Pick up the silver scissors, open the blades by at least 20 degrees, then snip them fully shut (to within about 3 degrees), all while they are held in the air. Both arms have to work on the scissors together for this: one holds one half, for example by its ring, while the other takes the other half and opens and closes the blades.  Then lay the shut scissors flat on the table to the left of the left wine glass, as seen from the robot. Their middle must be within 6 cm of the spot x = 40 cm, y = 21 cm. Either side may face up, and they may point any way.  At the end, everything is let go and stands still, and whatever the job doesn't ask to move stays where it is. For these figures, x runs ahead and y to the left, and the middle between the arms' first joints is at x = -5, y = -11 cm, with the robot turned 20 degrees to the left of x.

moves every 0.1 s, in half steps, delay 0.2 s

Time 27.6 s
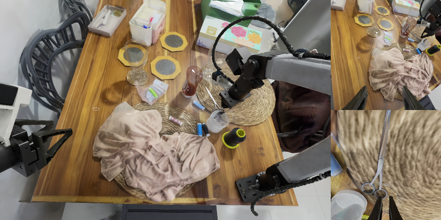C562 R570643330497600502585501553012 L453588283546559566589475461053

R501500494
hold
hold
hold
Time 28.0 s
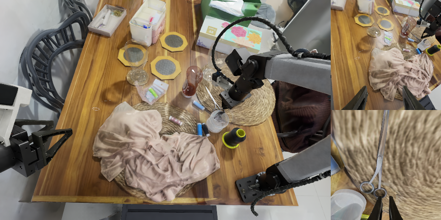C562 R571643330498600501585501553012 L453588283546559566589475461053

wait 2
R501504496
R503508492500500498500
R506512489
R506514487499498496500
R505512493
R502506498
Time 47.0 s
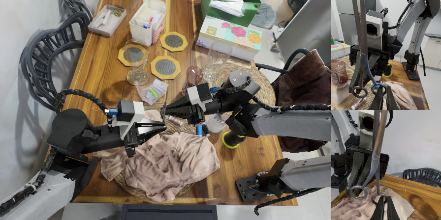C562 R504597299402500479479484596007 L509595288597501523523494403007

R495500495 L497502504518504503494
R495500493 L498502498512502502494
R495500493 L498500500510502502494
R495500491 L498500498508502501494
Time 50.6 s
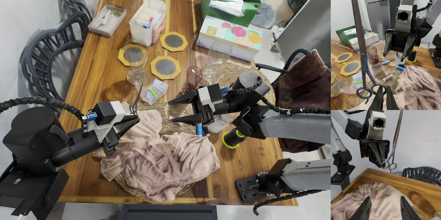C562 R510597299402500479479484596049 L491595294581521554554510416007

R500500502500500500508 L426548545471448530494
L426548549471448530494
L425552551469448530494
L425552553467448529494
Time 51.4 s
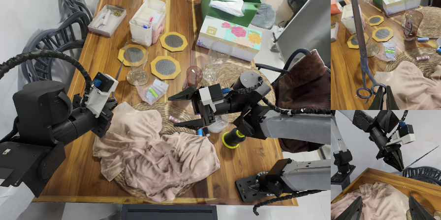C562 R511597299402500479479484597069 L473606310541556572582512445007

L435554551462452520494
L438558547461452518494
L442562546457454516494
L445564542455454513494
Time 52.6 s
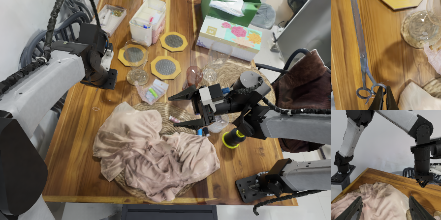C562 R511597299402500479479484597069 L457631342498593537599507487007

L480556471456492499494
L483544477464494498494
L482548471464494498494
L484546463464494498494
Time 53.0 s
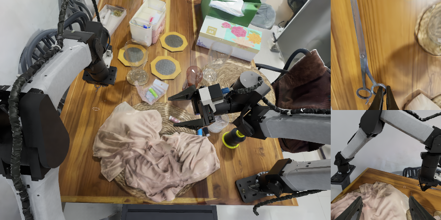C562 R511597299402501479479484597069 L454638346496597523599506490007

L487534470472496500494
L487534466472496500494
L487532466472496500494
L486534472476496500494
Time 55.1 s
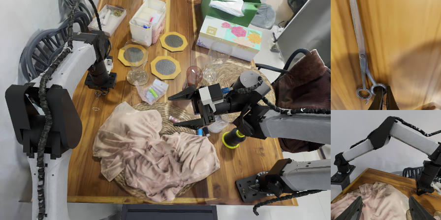C562 R511597299402500479479484597069 L452649344498600504600502492007

hold
hold
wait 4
L502500500500502500514
L504500503500502500505
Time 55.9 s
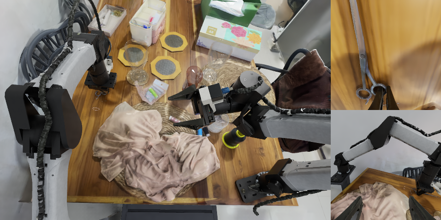C562 R511597299402500479479484597069 L452649344498600504600502493007

L504496503
L506494503
L505484507504502499500
L506476511509502497500
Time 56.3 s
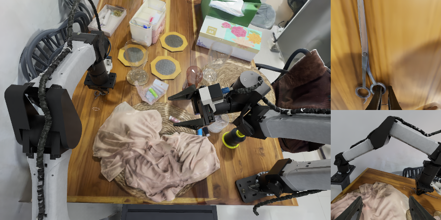C562 R511597299402500479479484597069 L452649343497600503600503493012

L505460517512502498500
L507444519517502497500
L507424521521502497500
L506406525525502498500
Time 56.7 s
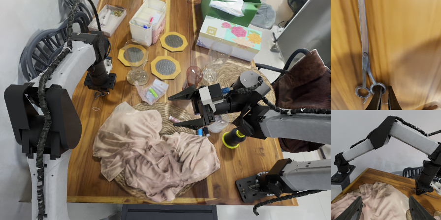C562 R511597299402500479479484597069 L452649343497600503600503493012

L507386531531502497506
L507376533533502497506
L507378531533502497516
L508386530531502497513
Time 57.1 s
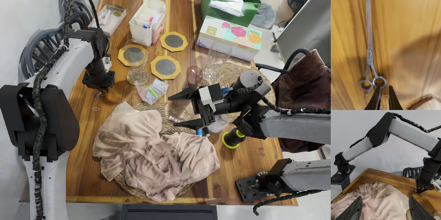C562 R511597299402500479479484597069 L452644343497600505600503493015

L508398528529502496529
L506404527527502496523
L508412528527502496529
L508418528525502496518
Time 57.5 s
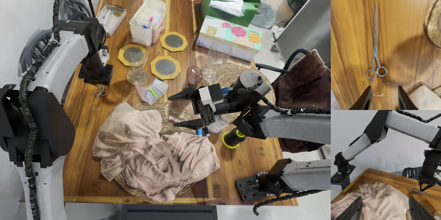C562 R511597299402500479479484597069 L452636343497599511600503493046

L508422528525502498509
L508426528523502497500
L506428527523502497500
L508428528523502497500
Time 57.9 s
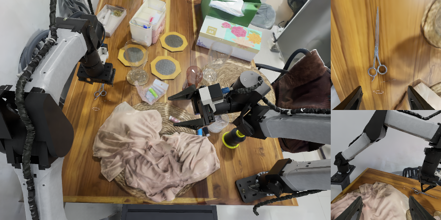C562 R511597299402500479479484597069 L452634343497599512600504493069

L508430528523502497500
L508432528523502497500
L506438523521502497500
L505454517517502497500
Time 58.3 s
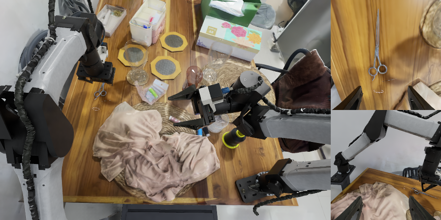C562 R511597299402500479479484597069 L452632344497599514600504493069

L506480511509502497500
L505502509
L503514505
L502518502
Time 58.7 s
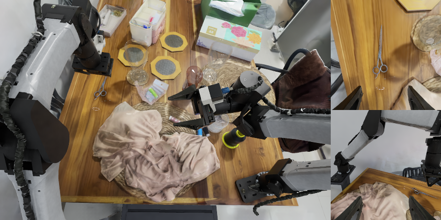C562 R511597299402500479479484597069 L452623346498597523600504493069

L502520500
L500520500
L500520498
L498520498
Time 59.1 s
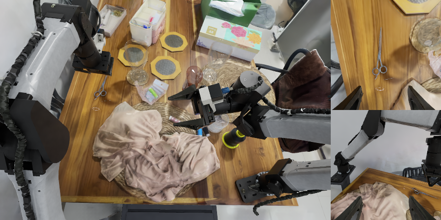C562 R511597299402500479479484597069 L452623347498597524600503493069

L498518498
L498514498
L498506498
hold
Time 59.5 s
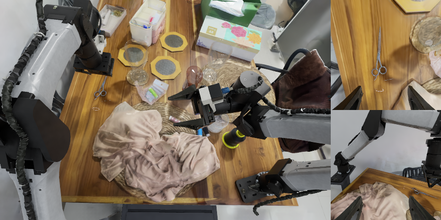C562 R511597299402500479479484597069 L452625347499597523600503493069

hold
hold
hold
hold
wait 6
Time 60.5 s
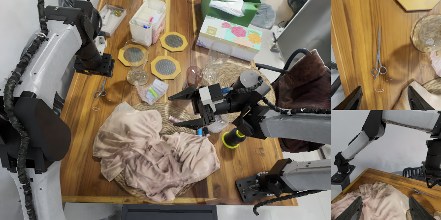C562 R511597299402500479479484597069 L452625347499598522600503492069

hold
hold
hold
hold
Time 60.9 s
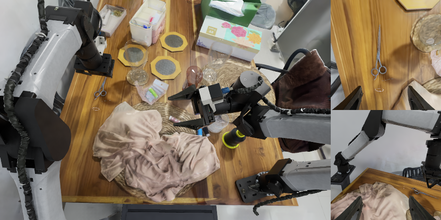C562 R511597299402500479479484597069 L452625347499598522600503492069

done
